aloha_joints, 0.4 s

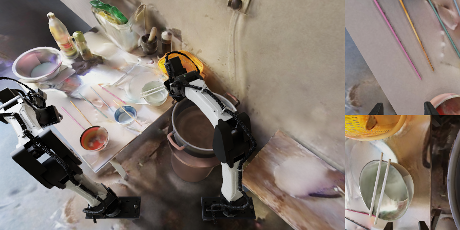R joints 28 116 105 -47 6 76, 466 -5 173, 52 15 -84, -62 -61 -49, 24. L joints 46 103 88 -55 20 23, 322 488 158, 46 0 -89, 31 -94 17, 39. Camera -90 10 877, 52 -1 -86, 0 -100 2
[0.810, 1.802, 1.534, -0.967, 0.342, 0.394, 0.41, 0.484, 2.028, 1.838, -0.821, 0.113, 1.319, 0.26]

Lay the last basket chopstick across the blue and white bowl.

[0.671, 1.933, 1.571, -0.803, 0.164, 0.102, 0.41, 0.391, 1.800, 1.623, -0.801, 0.030, 1.022, 0.27]
